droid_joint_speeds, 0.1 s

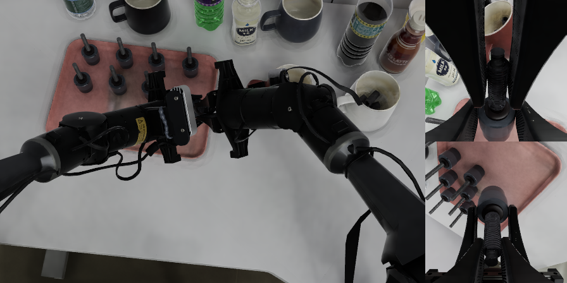R joints 32 106 -78 36 38 73, 349 25 178, 23 61 -76, -84 -27 -48, 13. L joints -28 97 -50 69 -16 -20, 364 42 141, 53 -61 -60, -84 -27 -47, 32. Camera 21 -26 950, 34 4 -94, 12 -99 0

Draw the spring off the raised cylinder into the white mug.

[-0.13, -0.56, 0.10, -0.43, 0.29, 0.23, 1.00, 0.02, 0.03, 0.05, -0.37, -0.07, 0.29, 0.78]
